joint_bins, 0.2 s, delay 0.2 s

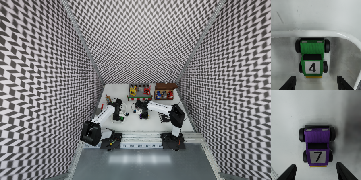R joints 53 107 80 -62 1 -31, 203 -30 71, 0 -2 -100, 100 -9 1, 60. L joints -17 73 47 -64 -1 75, 182 253 78, -1 1 -100, -100 3 1, 63. Camera -112 59 896, 63 1 -77, 0 -100 -1

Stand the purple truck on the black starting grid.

128 130 125 132 128 128 147 128 131 123 136 128 128 154
